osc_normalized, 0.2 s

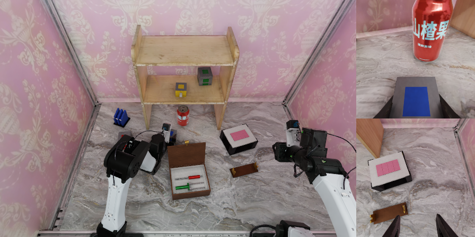R 298 -328 200, 71 0 -71, -1 -100 -1, 49. L 479 116 26, 88 -33 -33, -35 -94 0, 51. Camera -119 70 883, 64 1 -77, 0 -100 -1

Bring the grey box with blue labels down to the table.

[0.000, 0.000, 0.000, 0.000, 0.000, 0.000, -0.05, 0.000, -0.006, 0.000, 0.000, 0.000, 0.000, -0.89]
